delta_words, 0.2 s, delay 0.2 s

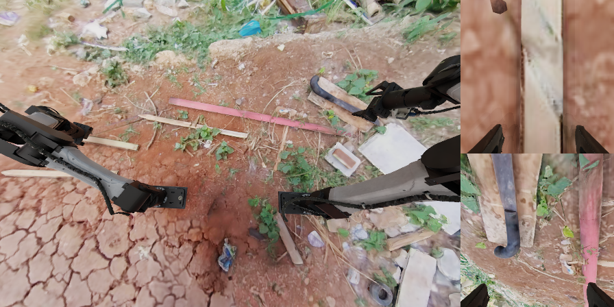R 533 462 312, -7 89 45, -44 38 -81, 85. L -788 669 242, -41 91 1, 19 8 98, 62. Camera 683, 0 97 23, 100 0 0

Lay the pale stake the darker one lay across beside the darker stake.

R right 0 open 1 L left 9 down 20 away 2 tipaway 1 tipleft 1 open 1
